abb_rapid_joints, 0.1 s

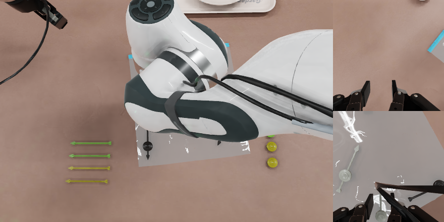R joints 75 40 -18 -99 18 136 161, 339 42 38, -3 -1 -100, -92 38 2, 33. L joints -22 9 -5 -140 -8 161 22, 497 287 124, 20 -17 -97, -65 -76 0, 40. Camera -1 0 865, 35 3 -94, 3 -100 -2
T_ROB_R: MoveAbsJ [74.9,40.3,-17.9,-99.3,18.0,135.7,160.9], vmax, fine, tool0;
T_ROB_R: g_MoveTo 32.5;
T_ROB_L: MoveAbsJ [-21.7,8.8,-5.0,-139.7,-8.2,161.5,22.5], vmax, fine, tool0;
T_ROB_L: g_MoveTo 39.9;

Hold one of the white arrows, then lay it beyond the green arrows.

T_ROB_R: MoveAbsJ [78.8,43.9,-22.3,-97.5,22.5,137.0,158.6], vmax, fine, tool0;
T_ROB_R: g_MoveTo 32.8;
T_ROB_L: g_MoveTo 39.4;
